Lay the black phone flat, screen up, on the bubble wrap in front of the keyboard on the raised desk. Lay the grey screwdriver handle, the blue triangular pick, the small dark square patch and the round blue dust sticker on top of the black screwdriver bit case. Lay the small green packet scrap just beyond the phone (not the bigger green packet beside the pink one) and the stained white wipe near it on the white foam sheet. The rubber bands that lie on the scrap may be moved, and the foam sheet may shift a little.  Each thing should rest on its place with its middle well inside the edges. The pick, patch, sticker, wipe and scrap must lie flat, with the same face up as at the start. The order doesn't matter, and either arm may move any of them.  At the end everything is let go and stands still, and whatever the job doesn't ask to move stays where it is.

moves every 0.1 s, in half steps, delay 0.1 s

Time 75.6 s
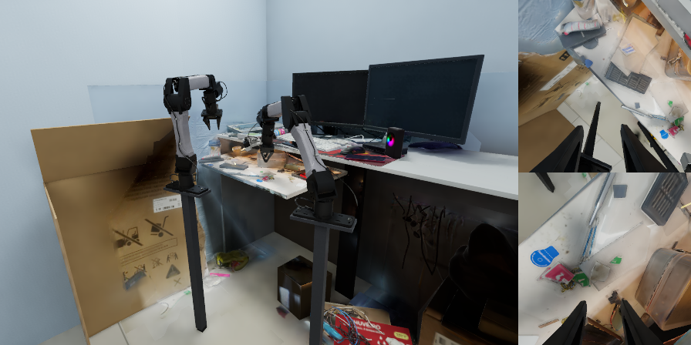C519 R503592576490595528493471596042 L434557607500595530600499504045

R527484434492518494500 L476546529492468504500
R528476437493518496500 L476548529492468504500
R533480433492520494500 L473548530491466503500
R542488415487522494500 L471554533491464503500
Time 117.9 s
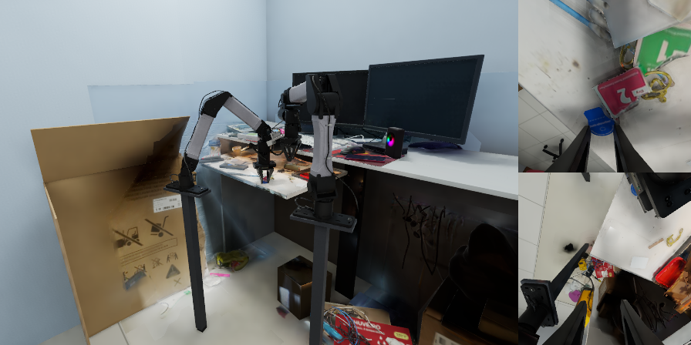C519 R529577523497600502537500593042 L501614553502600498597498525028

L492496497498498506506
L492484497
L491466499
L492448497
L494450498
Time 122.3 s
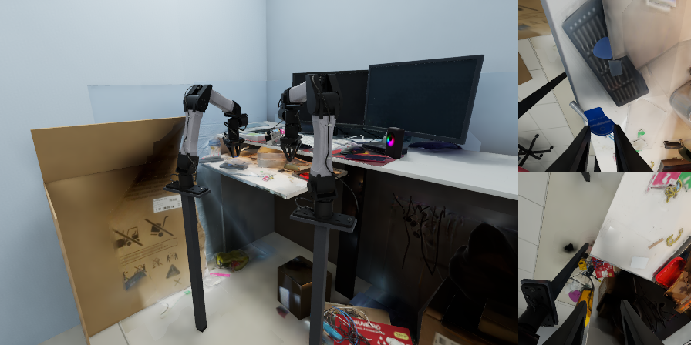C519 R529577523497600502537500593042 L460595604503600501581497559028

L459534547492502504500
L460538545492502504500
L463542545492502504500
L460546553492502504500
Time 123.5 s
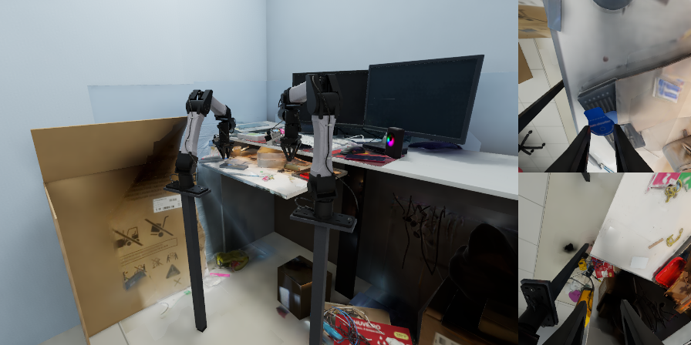C519 R529577523497600502537500593042 L444601622501600498573500568028

L504550515
L504556512
L502560508497506501500
L501558506496506502500
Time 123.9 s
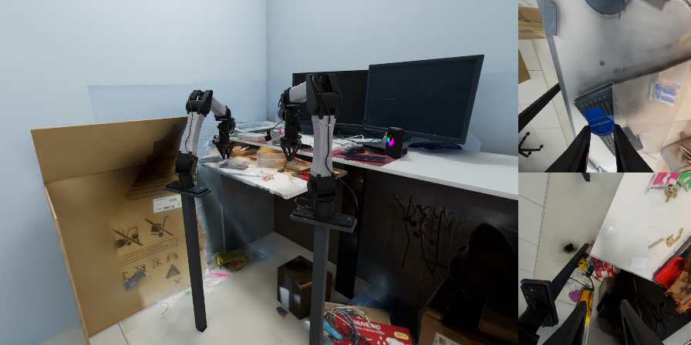C519 R529577523497600502537500593042 L445602624502600500573499568028

L500556500494506501500
L499552497493506503500
L498552496493506503500
L499552494493506503500
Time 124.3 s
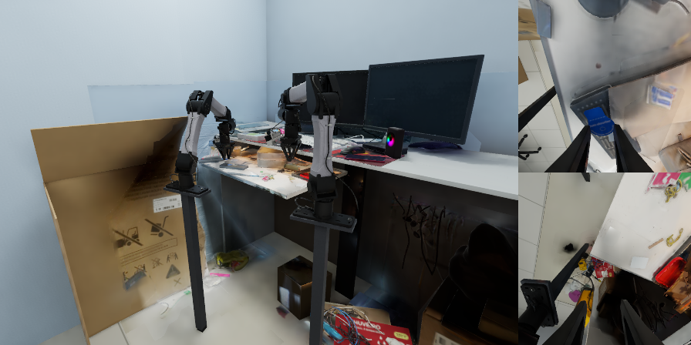C519 R529577523497600502537500593042 L445603624502600501573498568028

L499550494493506503500
L497544493493504503500
L498524499
L501506503
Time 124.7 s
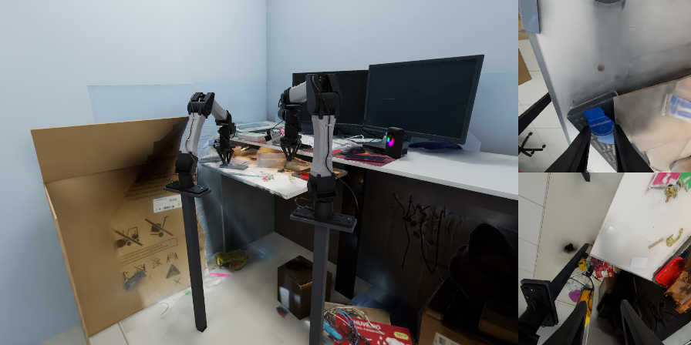C519 R529577523497600502537500593042 L445609623501600497574501567028

L501498503
hold
hold
hold
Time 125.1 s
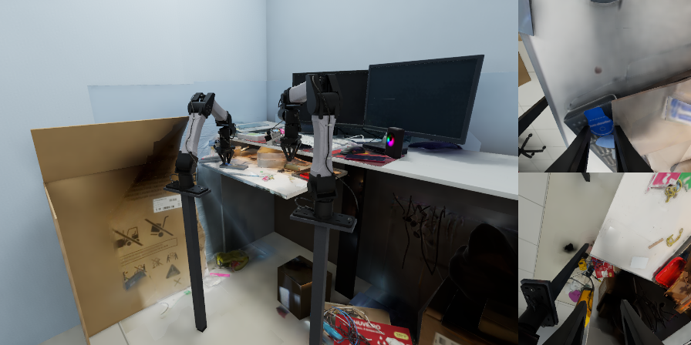C519 R529577523497600502537500593042 L445610624501600498575500566028

hold
L498498499500500500514
L498498499499500502508
hold
hold
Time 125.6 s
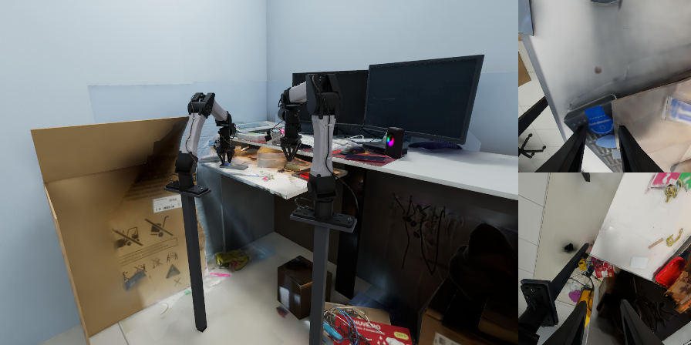C519 R529577523497600502537500593042 L445610624501600498575500566038

hold
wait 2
L501482498500494500500
L501468498500488500500
L508452488500482500500
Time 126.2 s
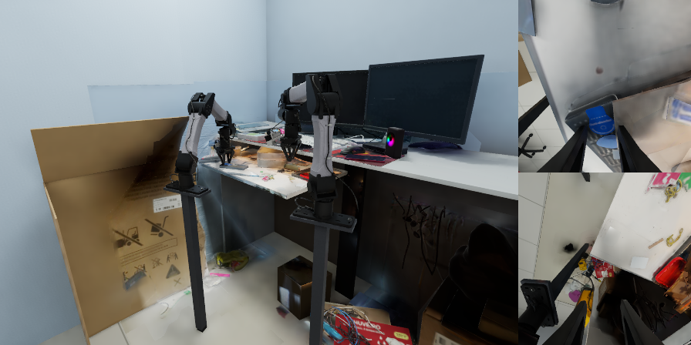C519 R529577523497600502537500593042 L444610623501600497574502567036

L516438480501478498500
L531434458504476498495
L543430440507476497495
L543436440507480497492
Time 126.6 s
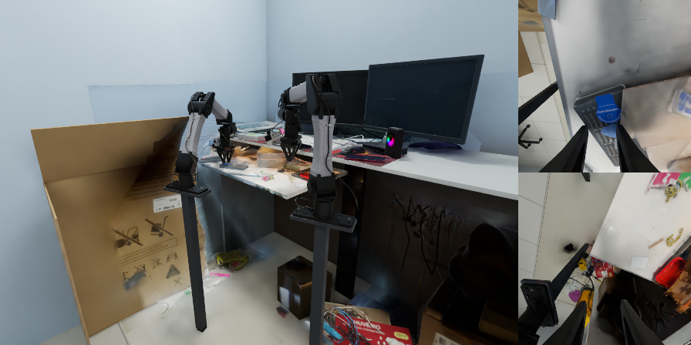C519 R529577523497600502537500593042 L446606620500600495569504572033

L540452430504480498494
L537470426501478498500
L538478417501476498500
L545478419504476498500
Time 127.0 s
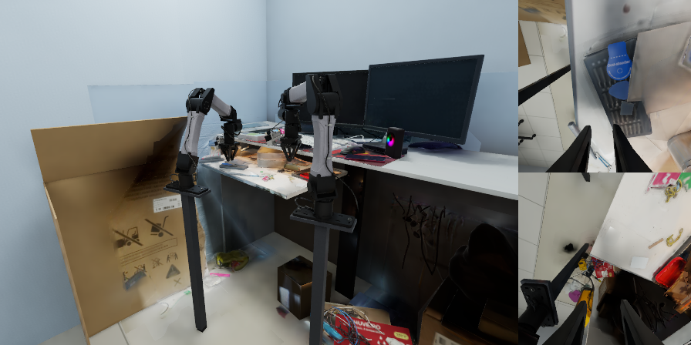C519 R529577523497600502537500593042 L453602609499600495564504576027

L550478422508476496500
L549482427509476494500
L549490434509474494500
L548496443510474492500
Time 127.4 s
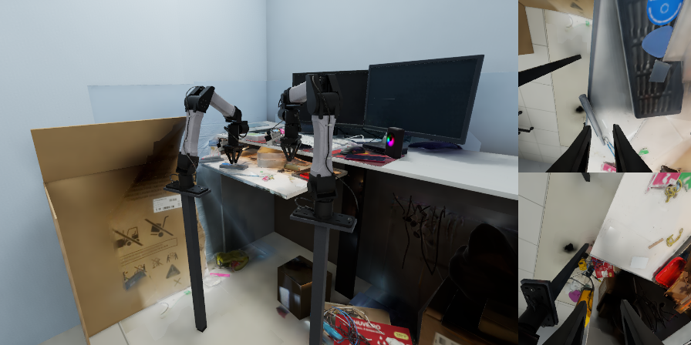C519 R529577523497600502537500593042 L460602593497600494559507581027

L543500454510476492500
L531496472510478492500
L526498483511478491500
L521502490511480491500
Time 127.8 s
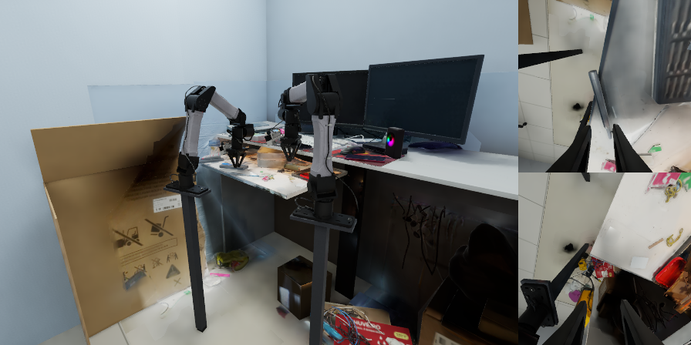C519 R529577523497600502537500593042 L464604586497600494554507584027

L519504489508482491500
L520502492508484491500
L519498496508488491500
L516502498508486491500
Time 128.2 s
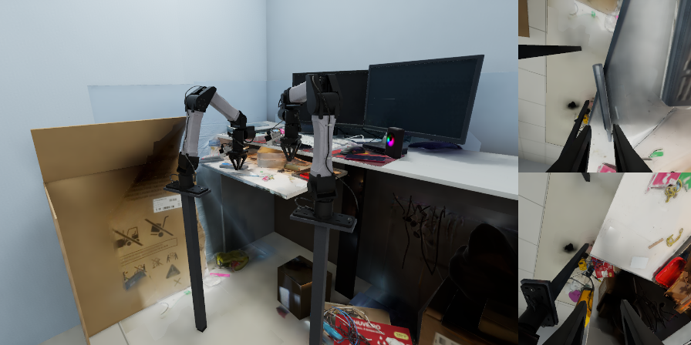C519 R529577523497600502537500593042 L465607583498600495548505588027

L513504499507486493500
L512506501507486493500
L511506502507486493500
L511504502506488494500
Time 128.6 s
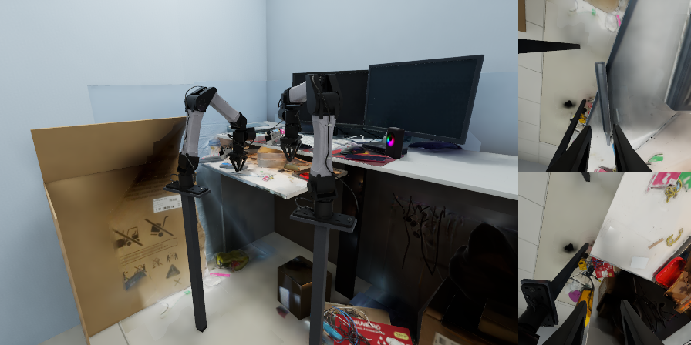C519 R529577523497600502537500593042 L466609583499600496543504590027

L509498501504492493500
L509496501503494495500
L507496500503496495500
L507496500503496495500
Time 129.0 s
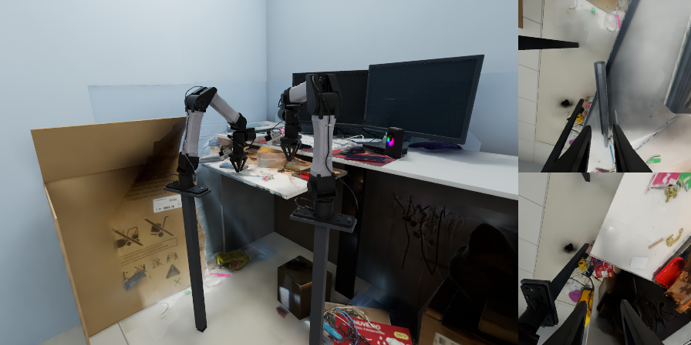C519 R529577523497600502537500593042 L466609583499600497542503591027

L507496500503496495500
L506496499
L506494499
L506492499
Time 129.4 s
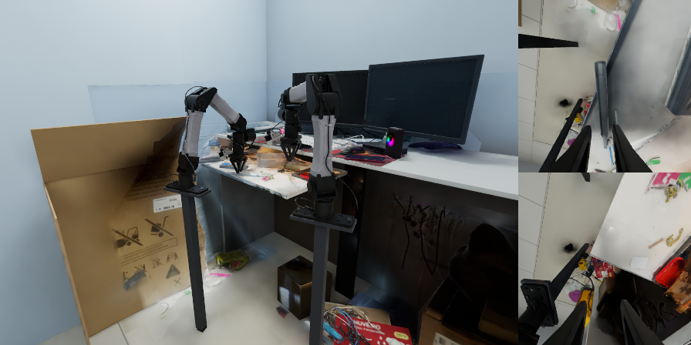C519 R529577523497600502537500593042 L466610583500600497540503592027

L506490502
L504492501
L503496499
hold
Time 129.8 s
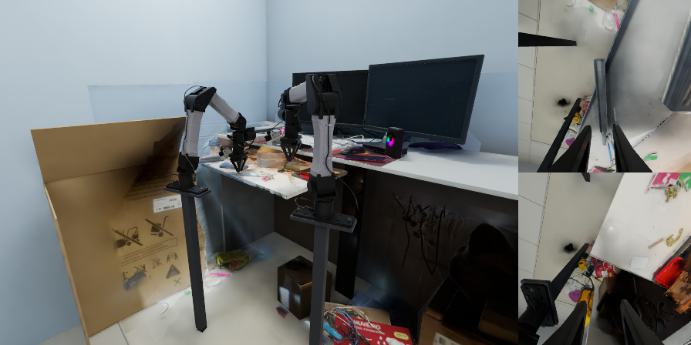C519 R529577523497600502537500593042 L467609584501600499540501592027

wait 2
L501506498500498500500
L501514498500494500500
L501514498
L499518497
L500520500
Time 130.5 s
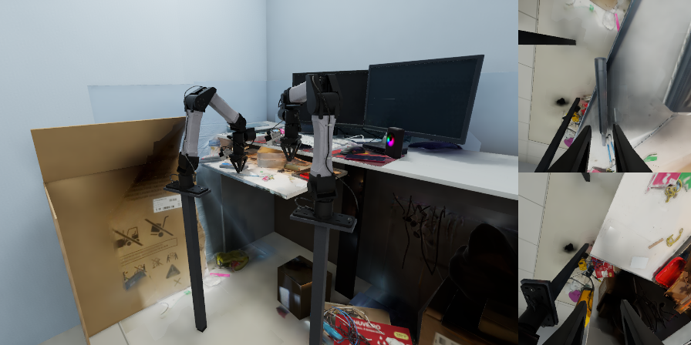C519 R529577523497600502537500593042 L467610583502600499538500592027

L498520499
L498522499
L497526498
L497526498
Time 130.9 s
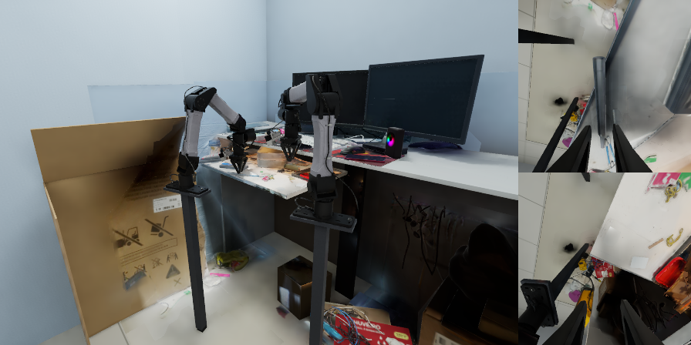C519 R529577523497600502537500593042 L467611584502600500538499593027

L497522498
L497520498
L495520497495500504500
L495520497494500506500
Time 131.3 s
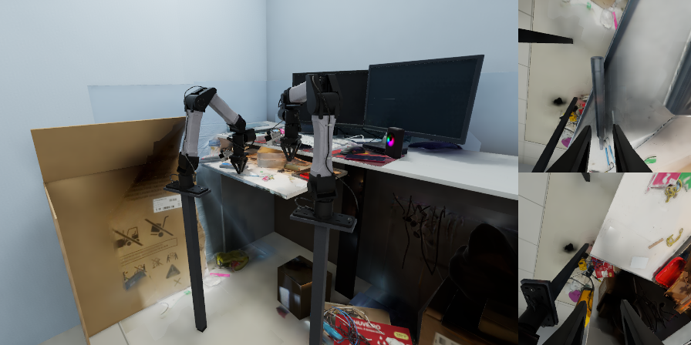C519 R529577523497600502537500593042 L468611584503600501538498593027

L493520496494500506500
L494520494494500506500
L497514498
L498506499
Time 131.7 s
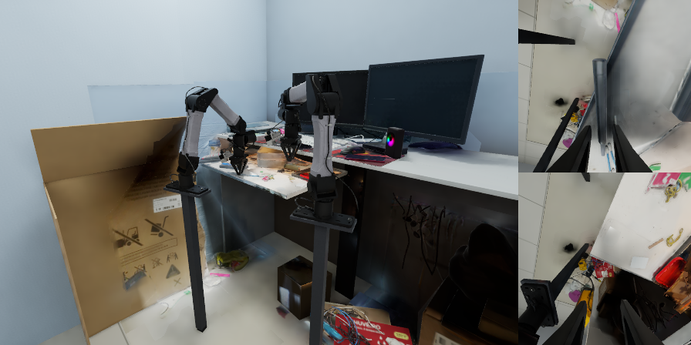C519 R529577523497600502537500593042 L467613583501600499538501593027

hold
hold
L500500500500500500473
L502500501500500500473
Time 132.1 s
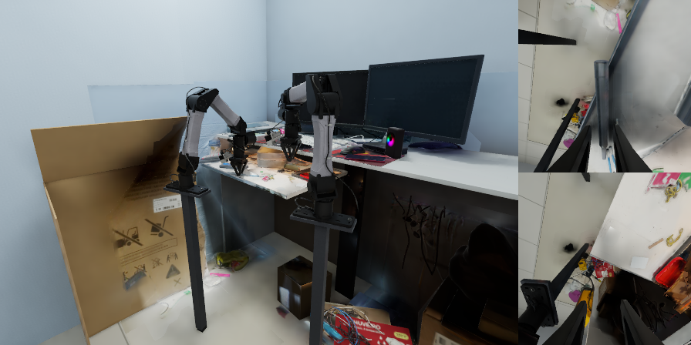C519 R529577523497600502537500593042 L467614583501600498538501593018

L502500501500500500491
L500500500500500500491
L500500500500500500491
L500488500
L500476500
L500458500
L500440500
L500446500
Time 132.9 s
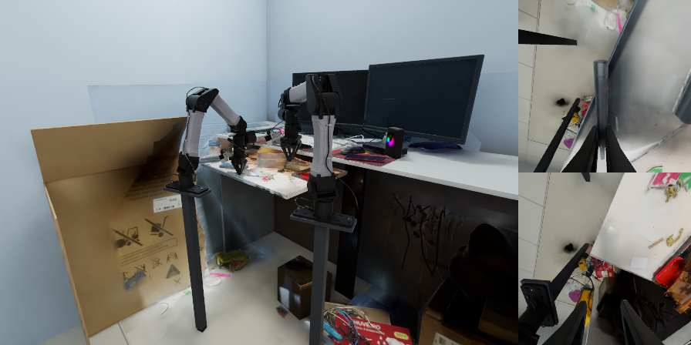C519 R529577523497600502537500593042 L467612583500600498538502593010

L498456496
L494466494
L497466498
L498466499
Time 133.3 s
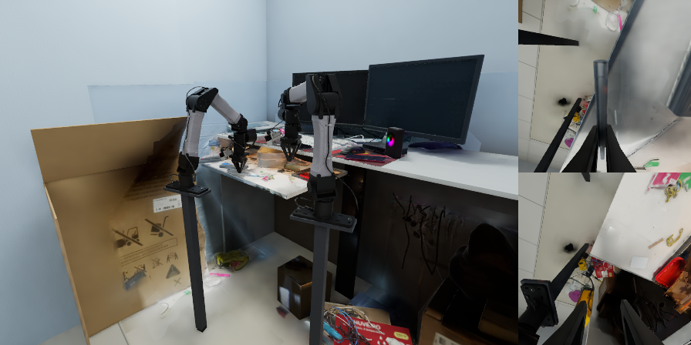C519 R529577523497600502537500593042 L467610583499600497538503593010

L500466500503500495491
L502470501503500495491
L503482502
L500494500
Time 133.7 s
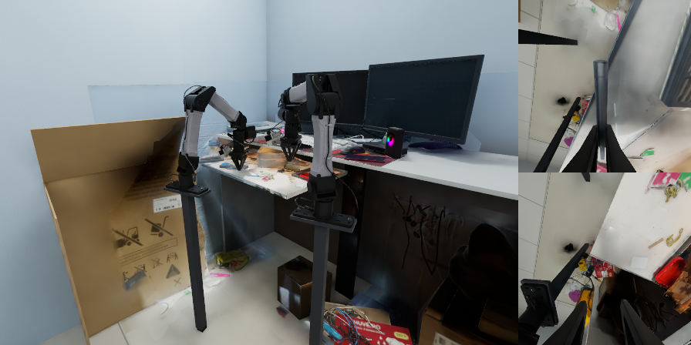C519 R529577523497600502537500593042 L467606583501600499538501593010

hold
hold
hold
hold
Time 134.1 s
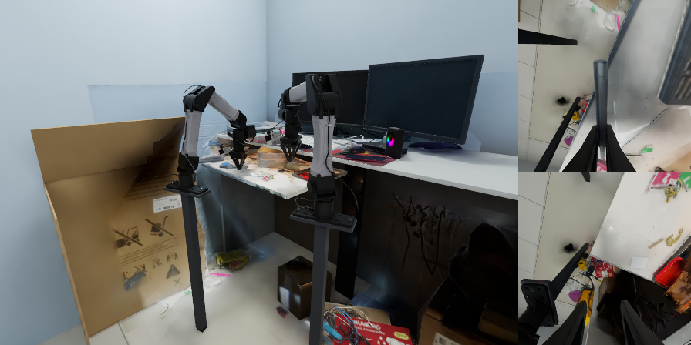C519 R529577523497600502537500593042 L467606583501600498537501593010

L496488517501496498491
L492474533503492499491
L487468563503490499491
L480474580503490499491
L476490575499492502491
L473516569494496506491
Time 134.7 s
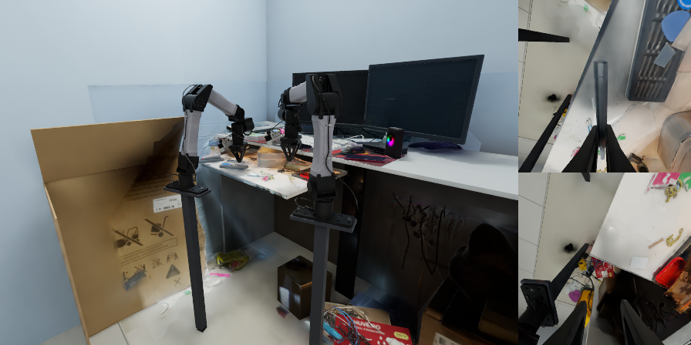C519 R529577523497600502537500593042 L467598594505600504531495595010

L474530564491496506491
L477530564494498506491
L483526544495500504491
L488534533495500504491
